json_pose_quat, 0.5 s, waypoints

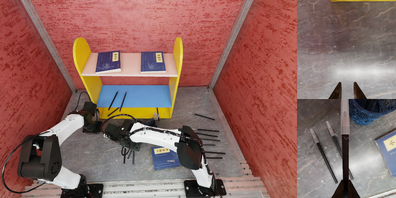R 198 49 123, 27 -6 -96, -37 -93 -4, 7. L 309 281 79, 23 0 -97, -1 -100 0, 19. Camera -125 -22 855, 66 -2 -75, -3 -100 0
{"right": {"position": [0.198, 0.049, 0.123], "rotation": [0.006, 0.972, -0.190, 0.139], "gripper": 0.007}, "left": {"position": [0.309, 0.281, 0.079], "rotation": [0.002, -0.993, 0.003, -0.118], "gripper": 0.019}}

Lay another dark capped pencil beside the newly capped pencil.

{"right": {"position": [0.207, 0.087, 0.066], "rotation": [0.003, 0.993, -0.041, 0.108], "gripper": 0.000}, "left": {"position": [0.310, 0.281, 0.079], "rotation": [0.002, -0.993, 0.003, -0.119]}}
